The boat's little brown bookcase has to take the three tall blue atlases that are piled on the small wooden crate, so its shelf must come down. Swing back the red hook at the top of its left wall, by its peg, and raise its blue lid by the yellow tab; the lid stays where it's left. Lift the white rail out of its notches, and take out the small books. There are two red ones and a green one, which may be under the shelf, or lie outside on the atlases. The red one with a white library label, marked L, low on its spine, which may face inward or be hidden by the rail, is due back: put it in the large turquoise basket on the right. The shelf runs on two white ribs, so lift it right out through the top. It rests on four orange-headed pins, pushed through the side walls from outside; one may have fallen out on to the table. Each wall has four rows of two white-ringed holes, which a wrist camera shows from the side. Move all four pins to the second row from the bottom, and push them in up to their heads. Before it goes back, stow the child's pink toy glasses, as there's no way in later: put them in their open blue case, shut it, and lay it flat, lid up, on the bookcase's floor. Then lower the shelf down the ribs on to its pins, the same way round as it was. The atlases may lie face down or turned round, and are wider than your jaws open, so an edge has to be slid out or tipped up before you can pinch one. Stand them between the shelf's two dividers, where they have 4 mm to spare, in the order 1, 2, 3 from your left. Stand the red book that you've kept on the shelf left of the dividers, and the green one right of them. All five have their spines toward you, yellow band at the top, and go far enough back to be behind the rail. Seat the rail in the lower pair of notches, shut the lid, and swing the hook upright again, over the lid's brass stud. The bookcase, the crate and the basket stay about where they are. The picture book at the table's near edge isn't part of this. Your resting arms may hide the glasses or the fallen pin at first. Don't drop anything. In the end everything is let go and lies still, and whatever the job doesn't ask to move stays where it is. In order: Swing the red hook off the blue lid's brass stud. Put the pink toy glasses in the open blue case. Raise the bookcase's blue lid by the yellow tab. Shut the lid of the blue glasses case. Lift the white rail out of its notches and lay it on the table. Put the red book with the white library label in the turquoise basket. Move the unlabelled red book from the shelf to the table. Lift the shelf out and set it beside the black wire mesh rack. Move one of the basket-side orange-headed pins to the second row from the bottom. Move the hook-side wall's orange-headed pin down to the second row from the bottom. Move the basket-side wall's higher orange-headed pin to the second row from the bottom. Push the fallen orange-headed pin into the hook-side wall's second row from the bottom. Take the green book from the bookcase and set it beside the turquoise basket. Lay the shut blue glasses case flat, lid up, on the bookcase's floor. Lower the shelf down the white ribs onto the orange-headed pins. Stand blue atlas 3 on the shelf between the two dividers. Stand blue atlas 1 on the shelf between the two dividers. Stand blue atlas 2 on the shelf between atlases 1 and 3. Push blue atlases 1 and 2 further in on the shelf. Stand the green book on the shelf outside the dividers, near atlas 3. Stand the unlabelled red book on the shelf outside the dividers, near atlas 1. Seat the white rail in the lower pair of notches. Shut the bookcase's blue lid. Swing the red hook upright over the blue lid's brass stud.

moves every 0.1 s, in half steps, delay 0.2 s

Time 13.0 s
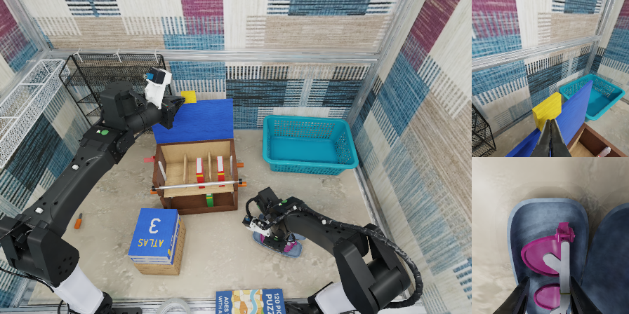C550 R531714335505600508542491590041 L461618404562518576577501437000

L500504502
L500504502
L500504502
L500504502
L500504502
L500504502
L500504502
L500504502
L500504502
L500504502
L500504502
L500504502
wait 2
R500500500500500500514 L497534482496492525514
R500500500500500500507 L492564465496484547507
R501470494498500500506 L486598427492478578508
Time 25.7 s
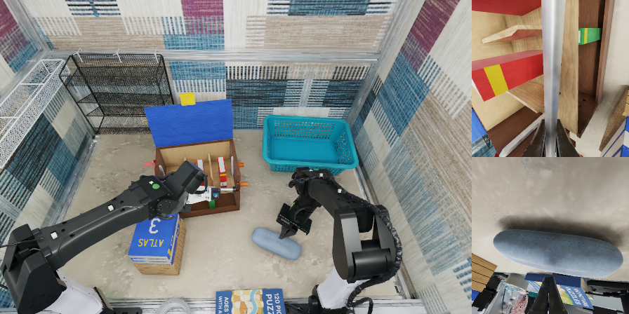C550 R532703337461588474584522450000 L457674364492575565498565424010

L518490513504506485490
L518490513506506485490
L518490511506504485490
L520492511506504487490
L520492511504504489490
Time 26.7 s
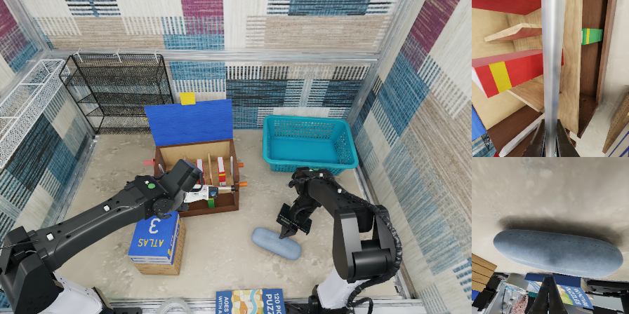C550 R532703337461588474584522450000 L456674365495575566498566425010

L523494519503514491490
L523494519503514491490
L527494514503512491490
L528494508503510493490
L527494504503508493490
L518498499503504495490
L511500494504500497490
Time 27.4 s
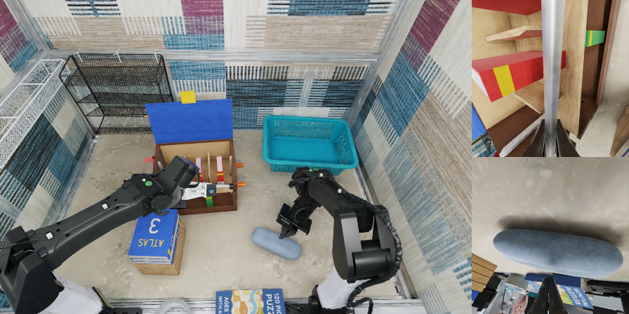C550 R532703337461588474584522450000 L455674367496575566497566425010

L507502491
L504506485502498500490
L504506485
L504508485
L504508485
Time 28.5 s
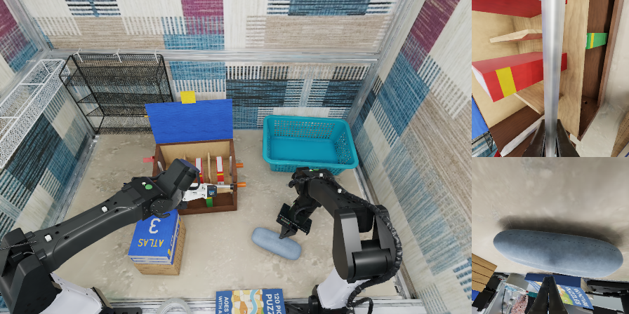C550 R532703337461588474584522450000 L456673366497573568498568427010

L492508491
L492508491494498503490
L493508493494498503490
L492512489494498503490
L492516485494498503490
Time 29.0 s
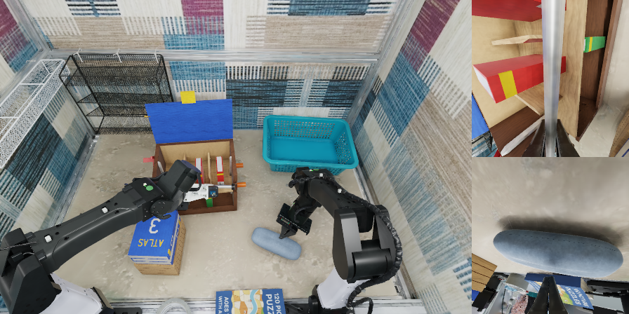C550 R532703337461588474584522450000 L457673366498573569499569427010

L491516479494498503490
L492516473495498505490
L493516467495498505490
L494516461493498505490
L495516458494498503490
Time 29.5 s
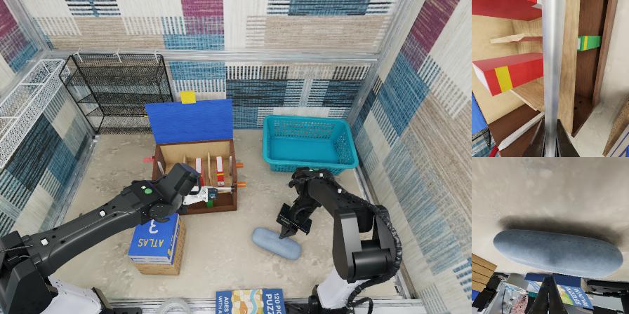C550 R532703337461588474584522450000 L457673363497573569499569427010

L497520458492500503490
L495528470491500506490
L493530483489500506490
L492530491489498508490
L493530493491498508490
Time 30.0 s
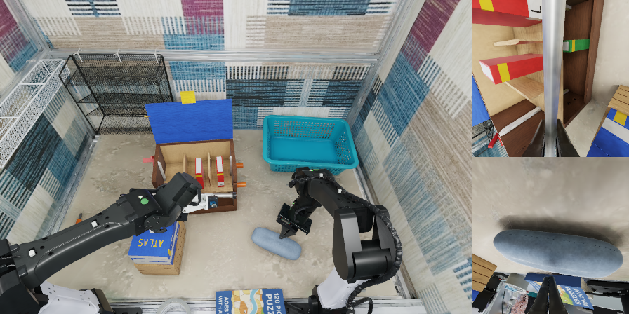C550 R532703337461588474584522450000 L458671357499571570499570429010

L493528493491498508490
L493528495491500506490
L495528495491500506490
L497524496491500506490
L502518498492500503491
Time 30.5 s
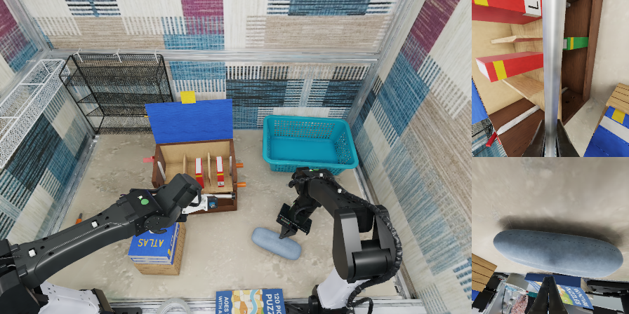C550 R532703337461588474584522450000 L457672357497572569499569428010

L502514500
L504504499
L504498499
L504498499
hold
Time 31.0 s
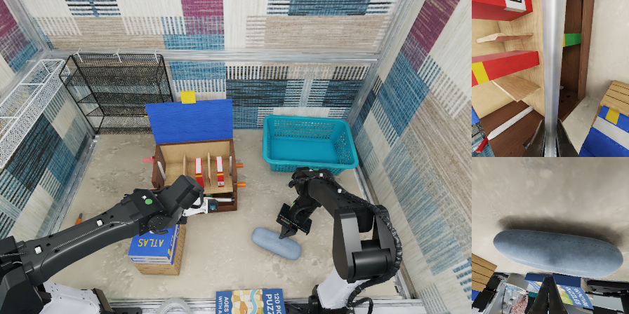C550 R532703337461588474584522450000 L456675356496574567497567426010

L502496502
L502496502
R486486512511498494514 L477492483494502499491
R472474525522496486507 L452488467484506499491
R449444545545492478509 L412478445477498485491
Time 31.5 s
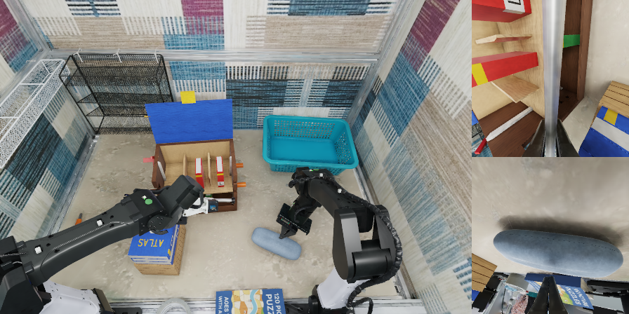C550 R532703336461588474584522450003 L457676355496575566497566425010

R436418567564490471500 L383468428476492476491
R424396583580490467514 L368482412474482464491
R422388592585492464510 L371502403471478458491
R420392592587494460515 L377532404471470456491
R420394596588498457510 L385548405470466454491
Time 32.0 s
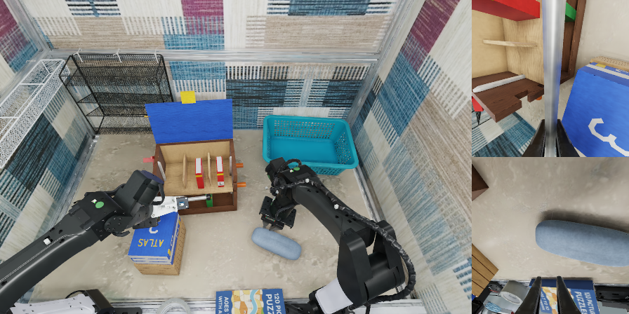C550 R516690342477597499593522471021 L433669345503582558520556420010

R419388598592502457510 L388564421472450452491
R417384601595506458505 L386572435472436452491
R413380599597508462500 L393600467462428464491
R410374596598512466500 L401624492451428472491
R421390590587514474500 L433644523441448485491
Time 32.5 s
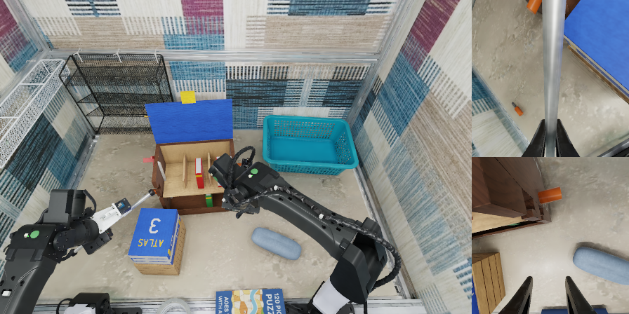C550 R494672352496590544599509491035 L402679332500589546571532438010

R433408586576514482500 L449648547439460498491
R474446575553516491500 L466628552452476506491
R499472569534514498500 L475608549465486510491
R508474551525510502500 L486572527483494509491
R507476541521508503500 L498554502492498503491
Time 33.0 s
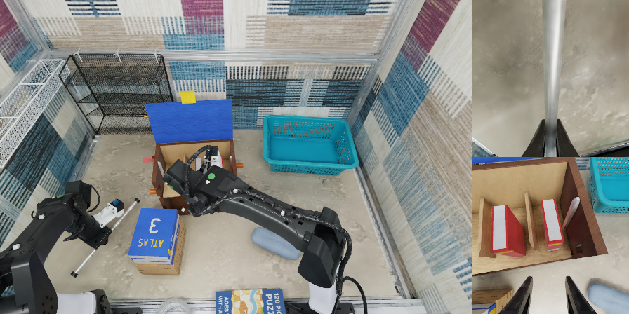C550 R481664363507571570600499492035 L393710335499600499587500451010

R503476530518506501500 L502528489
R498474525518506501500 L505520481
R500474522518506501500 L503512483494502499491
R500474522518506501500 L504508485494502499491
R499478520514504502500 L505508483494502499491
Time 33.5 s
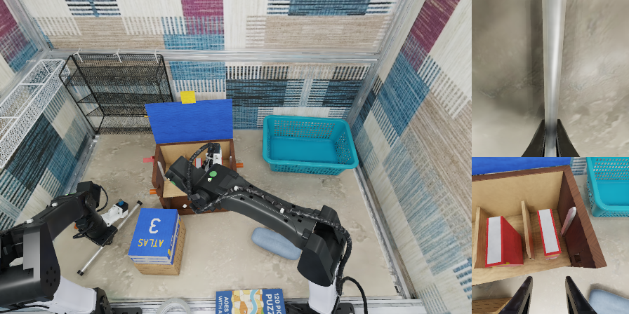C550 R482664365508570571599499490035 L392716338498600499588502452009

R498482514511504502500 L505508481494502499491
R500488510506502501500 L505508483494502499491
R501492506 L504506487494502499491
R500496502 L503502493
L501502496
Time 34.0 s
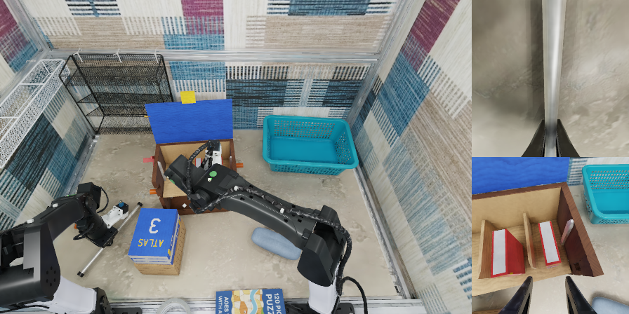C550 R482661368509565575599500488035 L392716336498600497588501452009

hold
hold
R498514523503500504500
R497528545503500506500
R504544552500502502500
R509558545495500497500
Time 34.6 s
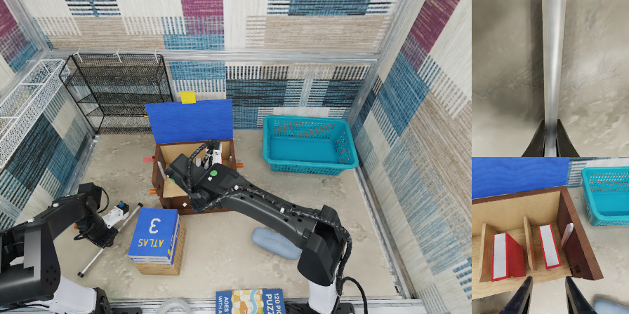C550 R483662372509563577599502486035 L392717336498600496588500452009

R500548522493496497500 L500498500500502500519
R492532503494494501500 L500498500500502500519
R487518496496494503500 L500498502500502500515
R489516492494494503500
R490516491494494503500
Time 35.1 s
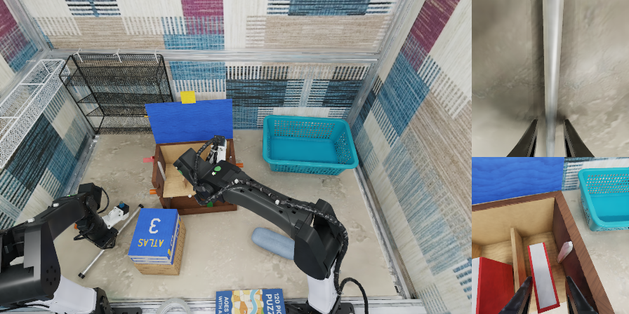C550 R485666378512563577599500484035 L392717336498600496587500451027

R492516491494494501500
R492514491494496501465
R495504493496498503465
R499502494498498500480
R502502498500500500480
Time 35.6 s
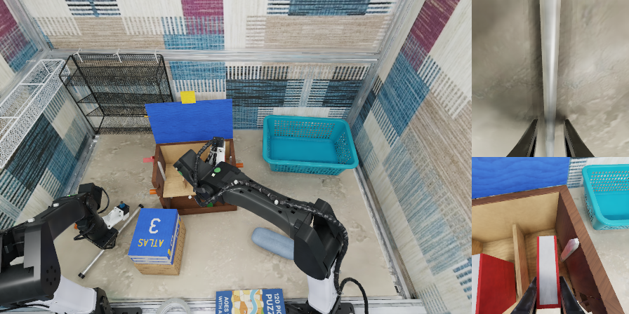C550 R484668377510565576599501486020 L393717336498600496587500451027

R502502498500500500480
L501468496500496500500
L503434493500492500500
R503472483 L523396506512484502500
R505442469500502502490 L543372515525474504500
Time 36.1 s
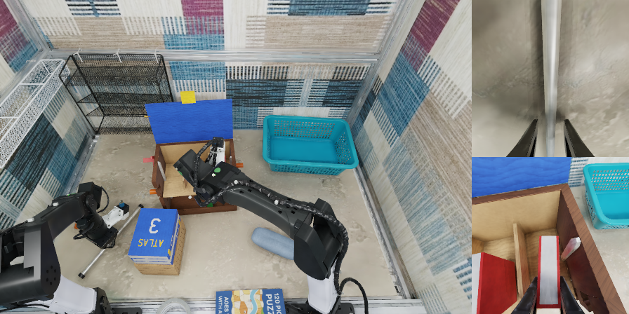C550 R484668377510565576599501486020 L393714336498600495587499451027

R509444442500496498490 L566362522537468502500
R508448424499490496490 L575360522545462501500
R507416456503478493490 L577360528550456498506
R504384499507468491490 L575360536556454495506
R506366536512458484490 L583364547561450490505
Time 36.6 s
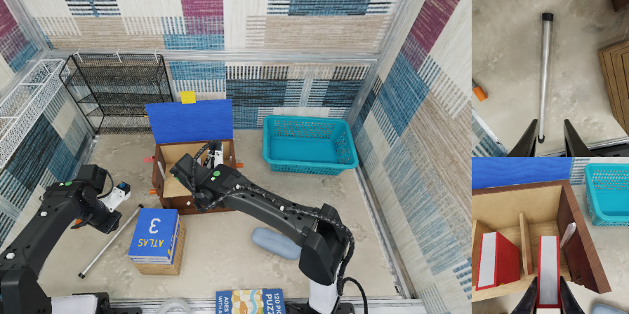C550 R483663367506566575600498493020 L406687343495598520591513460030

R515360552515454479490 L590368554566450485500
R534380557516454473490 L613394559568452483500
R543392562515456469490 L626412567569452479500
R560428567513462467490 L639426569573452474500
R569452574513468467490 L644430574574452468500
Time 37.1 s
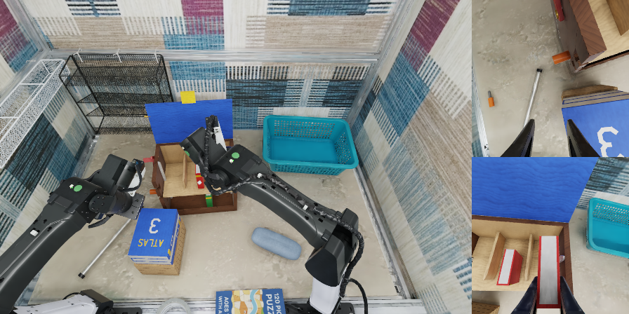C550 R489643379496563578597484518020 L434665350495584554596519480034

R583488584510478476490 L647428571577452461500
R588508593508486487490 L651424569580454455500
R585536602506494497490 L633438570574458456500
R580548608505500507490 L615454570564462457500
R575554609507502515490 L557480566544472471500
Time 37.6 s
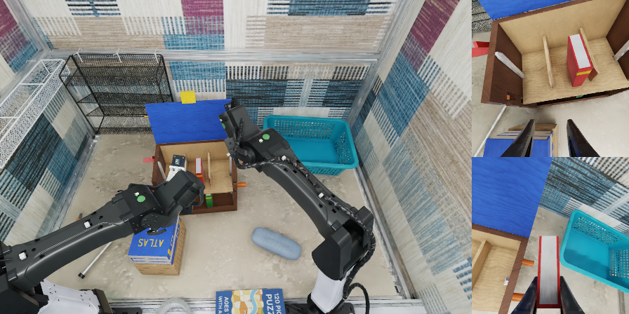C550 R508649393502566575592470524020 L464662357495564577599512497034

R571558614507504521490 L514496559525480482500
R573564614510506523490 L490488540516486487500
R573566614510506525490 L484488529513488492500
R575562611514506526490 L491490518511492494500
R577560613517506528490 L492492513509492494500
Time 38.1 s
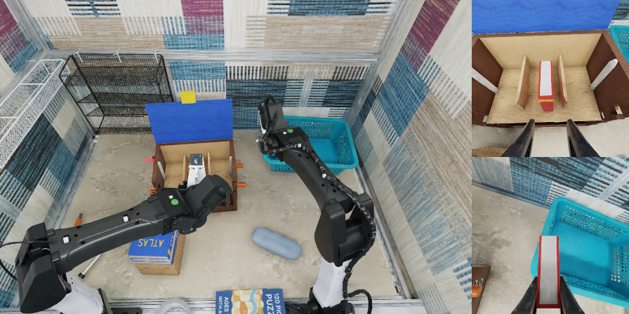C550 R530667411503570572596478517020 L471663364493555583600503506034

R579552613521506529490 L492494513510492496500
R580546617523506529490 L492494513510492496500
R575542609525506526490 L492494511508494497500
R568536604524506524490 L493496509506496497500
R549526587526506522490 L497496505
